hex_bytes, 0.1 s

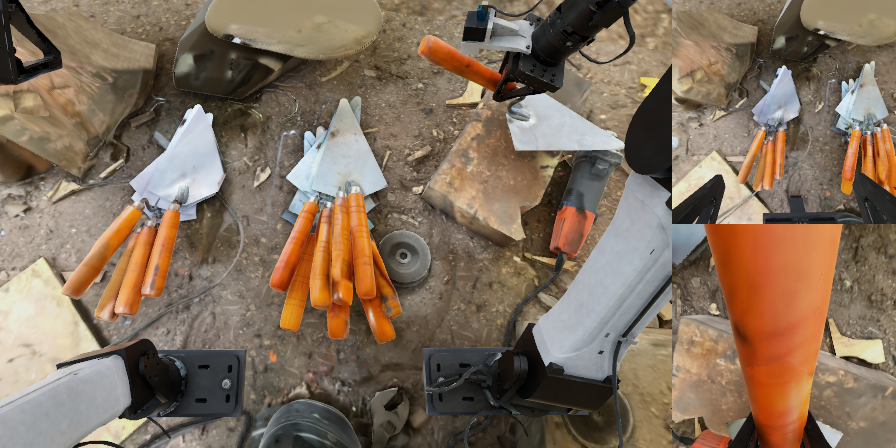R 258 497 371, -24 97 3, 27 4 96, 27. L -277 244 211, 2 90 44, 100 -2 1, 95. Camera 667, 0 96 29, 100 0 0

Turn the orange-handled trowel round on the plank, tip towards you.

7E38917FE79E81D9E6FFF800800800800800800000
